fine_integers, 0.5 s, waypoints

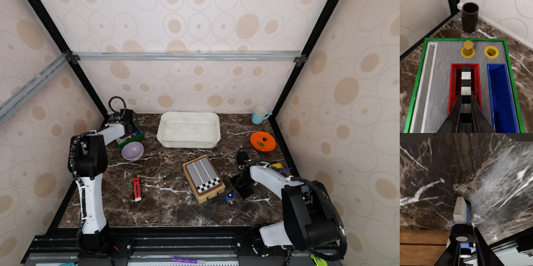R 199 -232 27, -8 15 -99, -87 -49 0, 23. L 573 377 43, 52 42 -74, 63 -78 0, 14. Camera -58 -53 795, 64 -2 -77, -1 -100 1
19868,-23196,2660,-26280,15370,2227,2317,57318,37727,4349,-25681,-9154,-9955,1376

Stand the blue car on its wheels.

19868,-23196,2860,-26275,15464,2365,0,56535,37511,3609,-25884,-9187,-9585,0
